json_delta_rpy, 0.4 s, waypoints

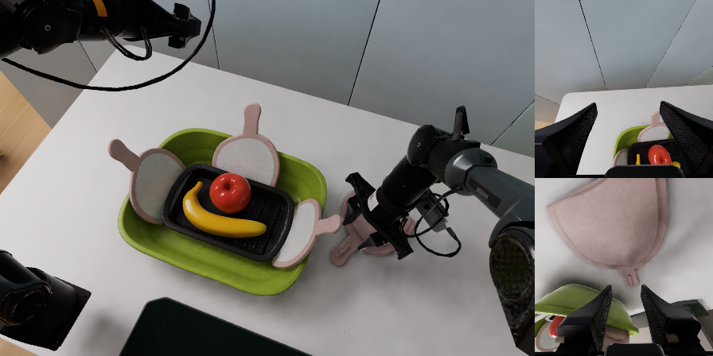R 301 -132 56, -25 24 -94, -68 -73 0, 46. L 416 253 326, 77 -10 -63, -7 -99 7, 94. Camera 24 -58 700, 44 17 -88, 35 -94 0

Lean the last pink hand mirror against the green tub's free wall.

{"right": {"position": {"x": -14.2, "y": 1.5, "z": -45.0}, "rotation": {"roll": -0.1, "pitch": 0.1, "yaw": 2.1}}, "left": {"position": {"x": 0.0, "y": 0.0, "z": -0.1}, "rotation": {"roll": 0.0, "pitch": 0.1, "yaw": 0.0}}}
